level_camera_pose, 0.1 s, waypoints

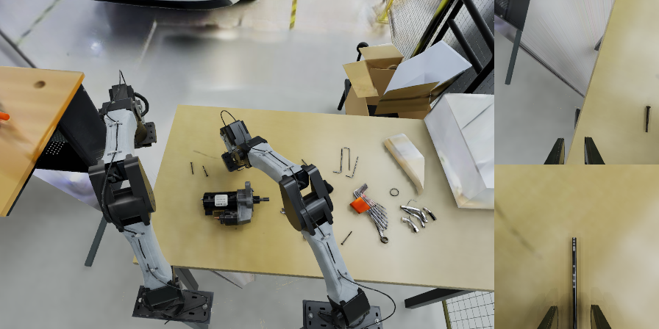R -40 895 598, -25 87 42, 86 0 52, 27. L -322 776 583, -7 95 31, 98 1 20, 17. Camera 918, 1 84 55, 100 -1 0
R490724400475587542586500552027 L419694396493595531598501520017

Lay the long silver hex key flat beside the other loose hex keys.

R491726397475587543586500551028 L419694396493595531598500520018
